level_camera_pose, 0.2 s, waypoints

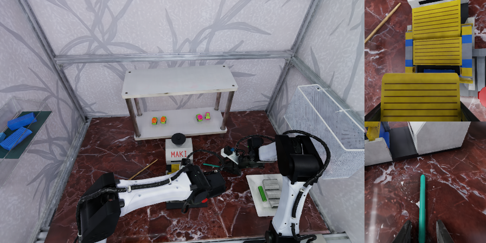R 190 814 488, -83 53 17, 22 3 98, 28. L -13 704 310, -25 87 43, 97 25 7, 76. Camera 828, 0 72 70, 100 0 0
R548704372417553517522503598028 L497676328475587543597525507076

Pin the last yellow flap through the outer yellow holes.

R547705372418554517522502598028 L497676328475587543597525507065
